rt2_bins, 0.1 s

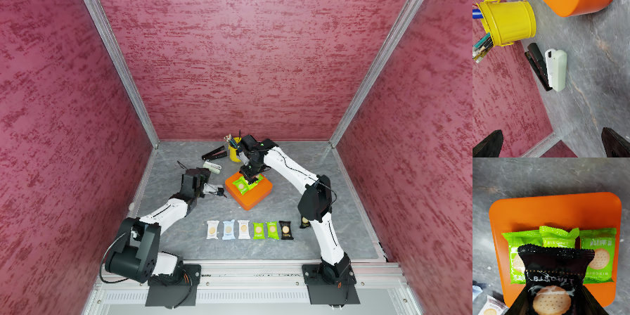R 389 1 140, 19 13 -97, 59 -81 0, 41. L 383 215 127, 82 -15 -55, -50 27 -82, 91. Camera -131 74 893, 64 -1 -77, -1 -100 1

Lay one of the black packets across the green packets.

0 127 129 123 128 128 129 146 128 128 128 128 128 128 1
